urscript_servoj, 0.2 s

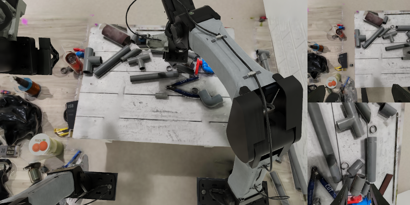R joints 24 116 96 -51 -5 -65, 418 -27 110, 27 21 -94, 96 -3 26, 33. L joints 12 77 99 -83 7 11, 280 269 318, 48 -2 -88, -2 -100 1, 92. Camera 62 -14 727, 29 5 -96, 5 -100 -4
servoj([0.4225, 2.0183, 1.6692, -0.8841, -0.0832, -1.1344]) # right
rq_move(164) # right
servoj([0.2108, 1.3479, 1.7221, -1.4550, 0.1148, 0.1962]) # left
rq_move(0) # left

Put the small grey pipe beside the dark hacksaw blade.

servoj([0.4471, 1.8992, 1.5262, -0.8798, -0.1721, -1.0777]) # right
rq_move(161) # right
